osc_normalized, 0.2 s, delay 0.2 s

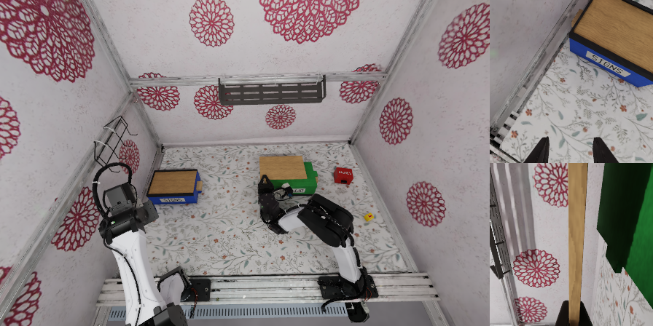R 419 -25 129, 100 -2 -2, -2 -2 -100, 6. L 207 423 228, 50 29 -82, 50 -87 0, 39. Camera -115 52 888, 64 1 -77, -2 -100 -3

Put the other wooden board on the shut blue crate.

[-0.040, 0.172, 0.003, 0.004, 0.000, 0.139, 1.00, 0.000, 0.000, 0.000, 0.000, 0.000, 0.000, 0.17]
